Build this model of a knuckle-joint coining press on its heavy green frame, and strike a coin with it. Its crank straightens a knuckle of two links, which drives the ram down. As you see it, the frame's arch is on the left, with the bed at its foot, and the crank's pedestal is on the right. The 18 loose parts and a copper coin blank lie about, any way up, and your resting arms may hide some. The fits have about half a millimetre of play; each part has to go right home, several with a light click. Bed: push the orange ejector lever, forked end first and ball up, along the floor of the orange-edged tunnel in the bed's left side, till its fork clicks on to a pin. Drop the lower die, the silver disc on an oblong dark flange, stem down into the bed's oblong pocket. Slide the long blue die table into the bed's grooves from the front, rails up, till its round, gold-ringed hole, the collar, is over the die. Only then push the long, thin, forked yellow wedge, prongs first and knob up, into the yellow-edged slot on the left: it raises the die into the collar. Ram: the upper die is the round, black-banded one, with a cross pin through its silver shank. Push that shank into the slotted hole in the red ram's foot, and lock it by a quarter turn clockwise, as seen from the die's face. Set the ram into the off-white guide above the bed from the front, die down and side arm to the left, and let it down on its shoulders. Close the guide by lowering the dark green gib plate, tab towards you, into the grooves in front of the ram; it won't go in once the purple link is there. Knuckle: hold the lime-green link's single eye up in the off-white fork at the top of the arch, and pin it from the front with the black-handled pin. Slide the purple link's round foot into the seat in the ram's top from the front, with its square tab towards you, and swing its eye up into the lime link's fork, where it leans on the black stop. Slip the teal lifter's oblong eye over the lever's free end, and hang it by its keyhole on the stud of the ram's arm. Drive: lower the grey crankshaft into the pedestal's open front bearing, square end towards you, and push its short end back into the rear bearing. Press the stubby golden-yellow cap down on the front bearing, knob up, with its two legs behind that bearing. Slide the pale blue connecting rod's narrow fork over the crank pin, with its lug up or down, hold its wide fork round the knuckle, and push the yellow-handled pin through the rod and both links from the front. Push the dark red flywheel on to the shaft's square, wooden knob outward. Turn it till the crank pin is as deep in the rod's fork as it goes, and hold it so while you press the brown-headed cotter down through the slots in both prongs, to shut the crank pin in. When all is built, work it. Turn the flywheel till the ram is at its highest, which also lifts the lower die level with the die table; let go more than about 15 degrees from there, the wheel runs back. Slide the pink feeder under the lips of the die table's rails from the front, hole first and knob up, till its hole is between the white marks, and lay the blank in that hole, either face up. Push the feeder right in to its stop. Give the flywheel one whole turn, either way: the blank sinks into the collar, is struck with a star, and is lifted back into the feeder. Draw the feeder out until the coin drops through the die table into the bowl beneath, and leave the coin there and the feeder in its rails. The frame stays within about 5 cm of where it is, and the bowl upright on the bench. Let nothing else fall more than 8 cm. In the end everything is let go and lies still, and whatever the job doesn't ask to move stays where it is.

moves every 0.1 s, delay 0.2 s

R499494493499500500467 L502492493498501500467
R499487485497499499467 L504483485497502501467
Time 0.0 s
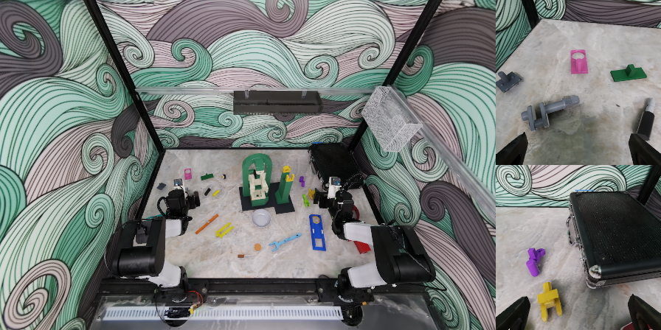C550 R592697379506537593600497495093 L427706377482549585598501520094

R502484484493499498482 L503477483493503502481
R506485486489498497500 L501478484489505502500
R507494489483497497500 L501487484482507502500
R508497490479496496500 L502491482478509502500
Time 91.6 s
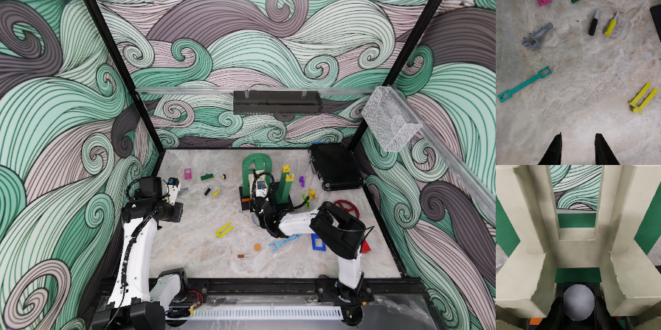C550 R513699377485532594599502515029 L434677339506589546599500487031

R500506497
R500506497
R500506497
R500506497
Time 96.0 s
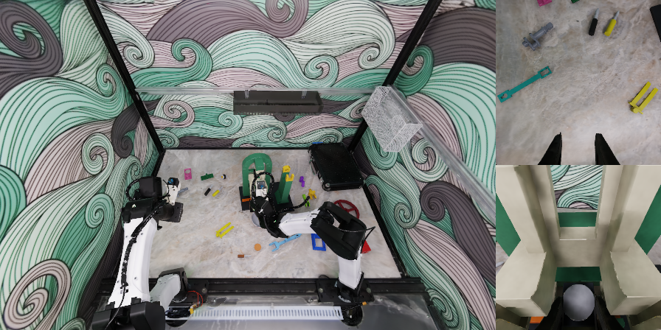C550 R513699377485533593599502515029 L434677339506589546599500487031

R499507498
R499507498
R499507498
R499507498
R499506498
R499505498497499499490
R499504498497499499490
R499503498496499499490
R500502498496499499490
R502501499496499499490
R502500499496499499490
R501500499496499499490
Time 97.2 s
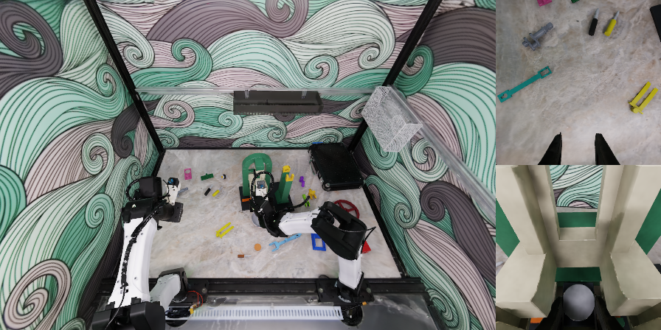C550 R513699377486535593599502515029 L434677339506589546599500487031

R501499499496500499490
R502499499496500500490
R502499500
R502499500
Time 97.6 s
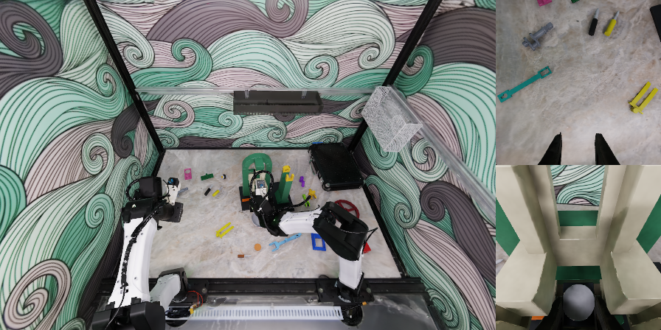C550 R513699377486537592599501514029 L434677339506589546599500487031

R501498501
R501496501
R501497502499500500490
R501497502
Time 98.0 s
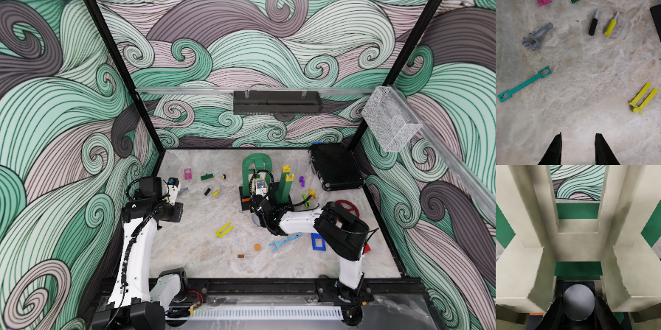C550 R513700376485540591599501515030 L434677339506589546599500487031

R501498502
R501498502
R501499501
R501500501
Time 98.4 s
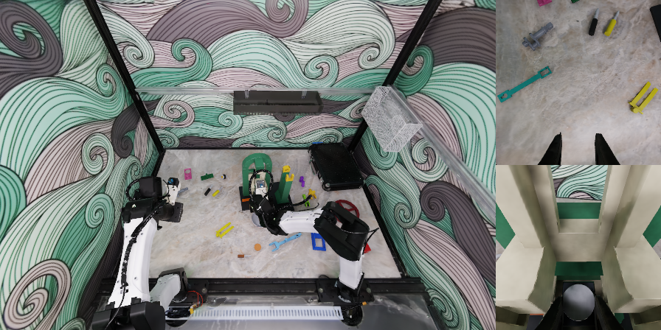C550 R513700376485540590599501515030 L434677339506589546599500487031

R500500500
R499501499
R499502500
R499502500
R499502500
R499502500
R499502500
R499502500
R499502500
R499502500
R499502500
R499502500
R499502500
R499502500
R499502500
R499502499
R499502499
R500501501
R501501503
R501500503
R501501502
R501500503500500500514
R501500503
R501500502
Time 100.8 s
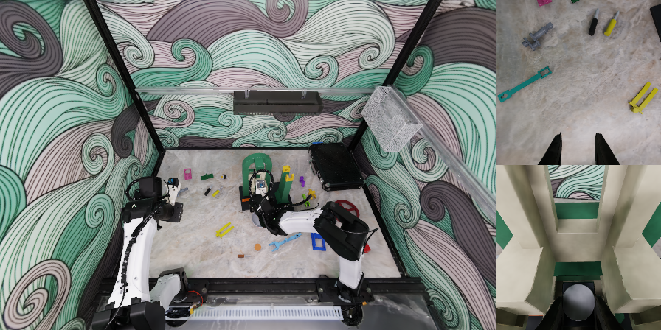C550 R513700376486540590599502515030 L434677339506589546599500487031

R500499503
R500499504501499499496
R500499504
R500498504
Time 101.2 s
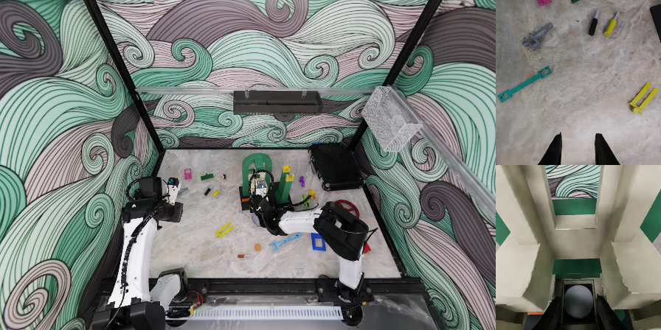C550 R513701376486541590599503514033 L434677339506589546599500487031

R502496504
R504496504
R504496504
R504496504
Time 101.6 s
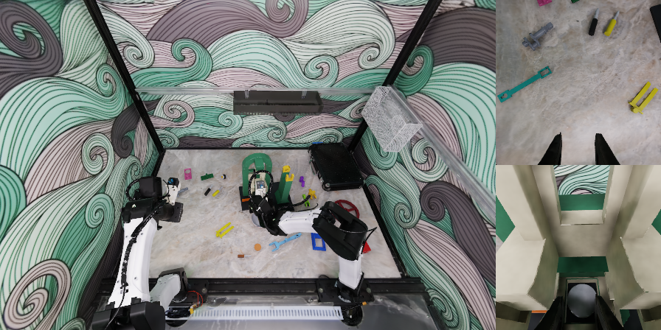C550 R512701376484541590599504516030 L434677339506589546599500487031

R503496503
R502496502
R501496502
R501497501
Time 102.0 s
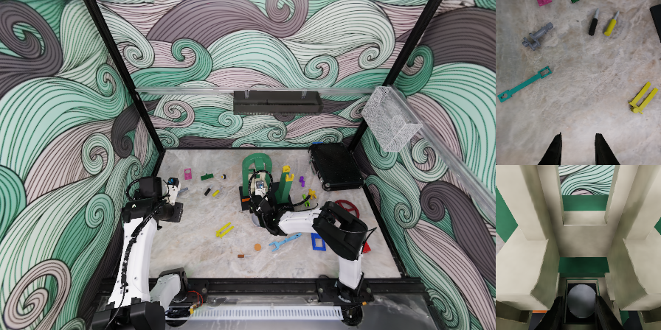C550 R512701376484541590599502517030 L434677339506589546599500487031

R501497501
R501497501
R501497501
R501497501
R501497501
R501497501
R501497501
R501497501
R500496498
R499495495
R499494492
R501493489500500501500
R503491486
R503489482
R508485472499500501540
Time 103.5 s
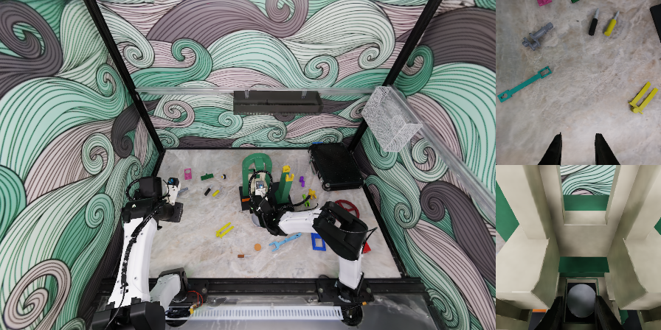C550 R513701375484541590599501517030 L434677339506589546599500487031

R513482464498501501540
R511481469498501503535
R521483467496502501535
R530487471494503500521
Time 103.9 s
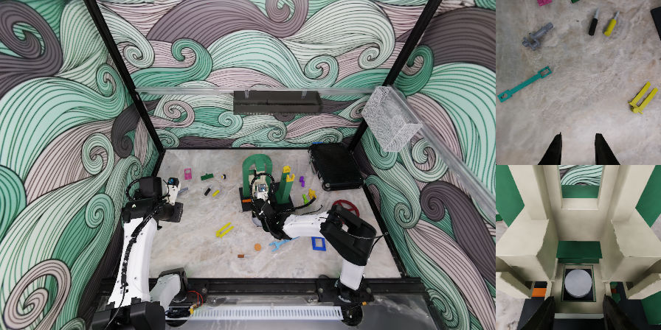C550 R515700367482545588598500520060 L434677339506589546599500487031

R541494474491505499500
R543496475490505499500
R545497478490506499500
R547500480489507499500
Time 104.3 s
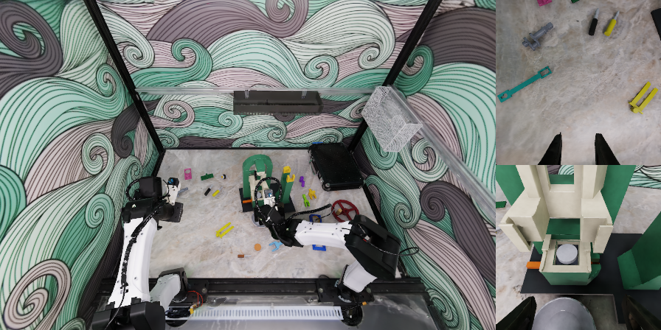C550 R524697358483552584598500520081 L434677339506589546599500487031

R548501479490508499500
R548501479490509500500
R548500478491509501500
R534499485493507501500
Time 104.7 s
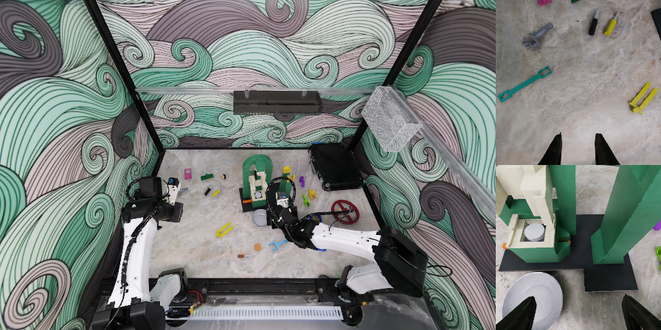C550 R537697352488561579599500514081 L434677339506589546599500487031

R533499484494508502500
R535499482494509502500
R543498478494511503500
R533497484496509503500
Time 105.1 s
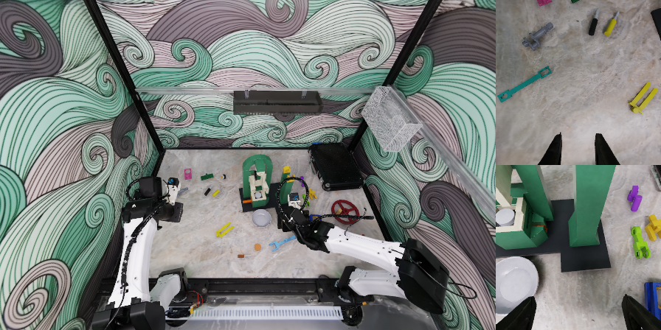C550 R548697348492567574600502508081 L434677339506589546599500487031

R532501481495508502500
R534506477493508501500
R541507472492509501500
R540509469490508501500
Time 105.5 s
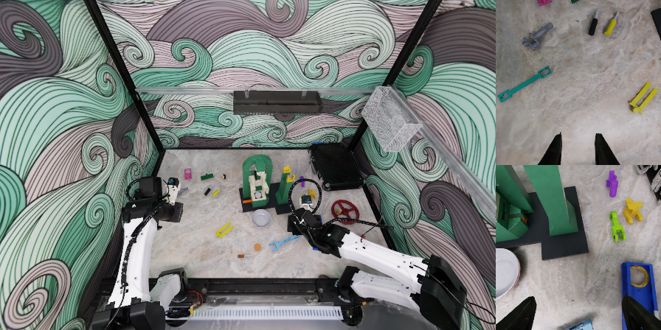C550 R557697342496571571600505502081 L434677339506589546599500487031

R538514467488506499500
R535519466486505498500
R525516475490504497500
R520517479491503498500
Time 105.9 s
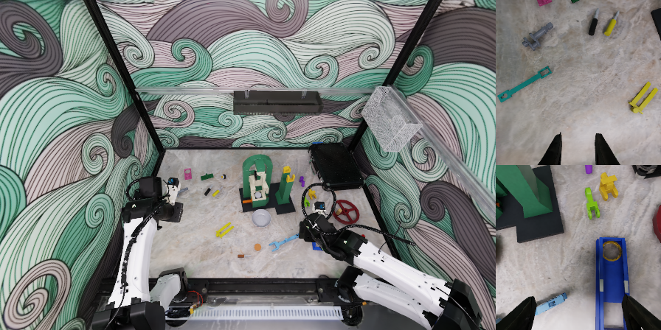C550 R568700334498577563600506495081 L434677339506589546599500487031

R517517482492502498500
R517517483492502498500
R515514486494502498500
R510509490496501499500
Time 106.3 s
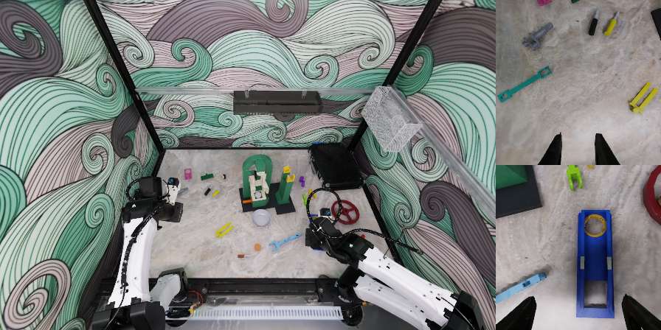C550 R574705328501584555600503493081 L434677339506589546599500487031

R508508495
R507508498
R506508500500500499500
R504507502
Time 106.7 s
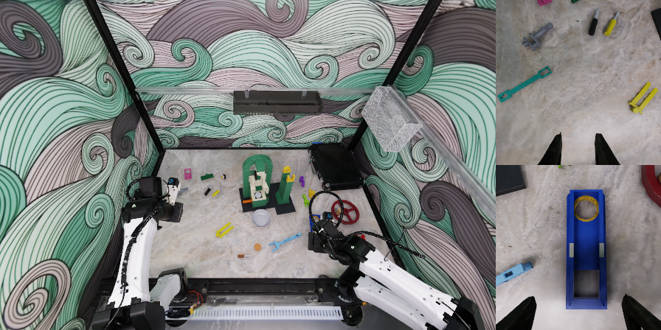C550 R576709325502586551600503492081 L434677339506589546599500487031

R502505505
R502505505502500500500
R501503505
R501500505
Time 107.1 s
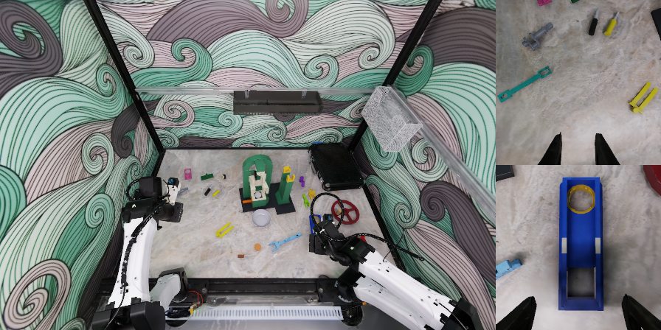C550 R577712324502587549600502492081 L434677339506589546599500487031

R500498505503500500500
R501498505504501500500
R501498505504501499500
R501498504503501499500
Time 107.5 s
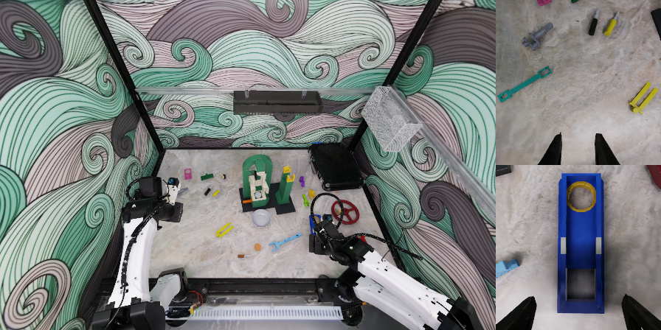C550 R577713325502588548600503492081 L434677339506589546599500487031

R502497504503501499500
R503497504503501499500
R502497503
R502498502
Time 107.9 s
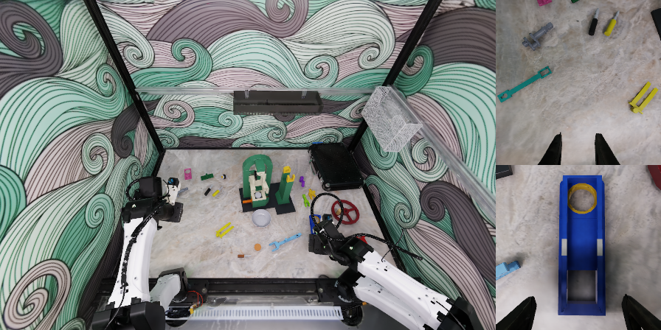C550 R577713325502587549600503492081 L434677339506589546599500487031

hold
hold
hold
hold
